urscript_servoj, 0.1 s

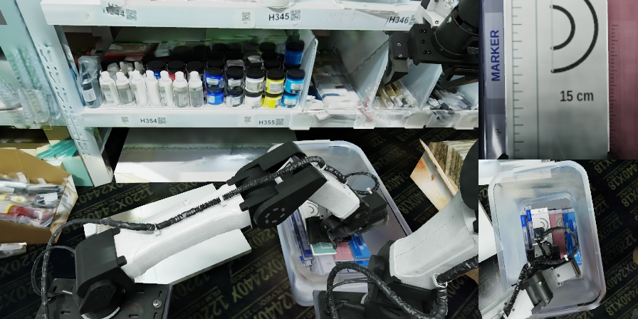R joints -13 77 97 -84 -6 -10, 272 -276 597, 44 0 -90, -2 -100 -1, 94. L joints -64 170 126 -38 -26 -70, 292 -216 111, 44 7 -89, 13 -99 -2, 60. Camera -210 17 844, 73 0 -68, 3 -100 3
servoj([-0.2223, 1.3476, 1.6971, -1.4730, -0.1008, -0.1777]) # right
rq_move(0) # right
servoj([-1.1248, 2.9627, 2.1946, -0.6667, -0.4476, -1.2223]) # left
rq_move(91) # left

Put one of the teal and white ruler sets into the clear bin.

servoj([-1.1256, 2.9564, 2.1946, -0.6628, -0.4550, -1.2219]) # left
rq_move(119) # left
